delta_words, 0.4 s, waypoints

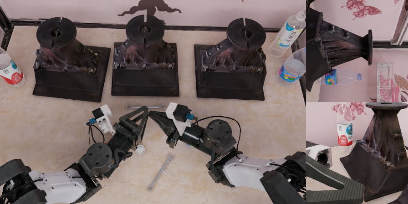R 15 690 292, -88 0 47, 47 0 88, 4. L -14 696 298, 57 0 82, 0 -100 0, 39. Camera 873, 2 90 43, 100 -2 0

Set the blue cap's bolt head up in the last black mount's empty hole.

R tipaway 0 close 4 L left 1 up 5 away 3 tipaway 1 ccw 1 close 1
